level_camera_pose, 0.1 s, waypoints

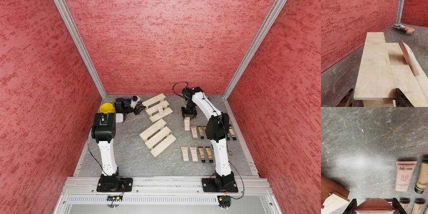R 200 780 520, -5 99 -13, 100 5 -2, 45. L -128 776 645, 82 20 54, 55 1 -83, 51. Camera 894, 1 78 63, 100 -1 0
R550695380495599487600505498045 L468694411582520554555501417051

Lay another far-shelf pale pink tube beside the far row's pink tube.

R552700374498596473600501496035 L468694411582521554555500417044
